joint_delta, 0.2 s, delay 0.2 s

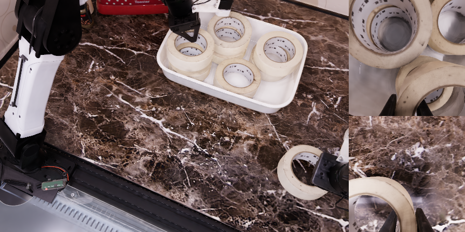R joints 0 61 32 -42 0 -4, 215 -323 57, 33 -2 -94, -3 -100 1, 23. L joints -24 127 113 -64 13 41, 431 84 98, 11 -29 -95, -91 -42 2, 24. Camera -86 -96 717, 41 18 -89, 40 -92 0

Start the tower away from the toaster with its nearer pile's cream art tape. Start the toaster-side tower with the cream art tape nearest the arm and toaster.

R501500500501499500477 L526397455453512525476
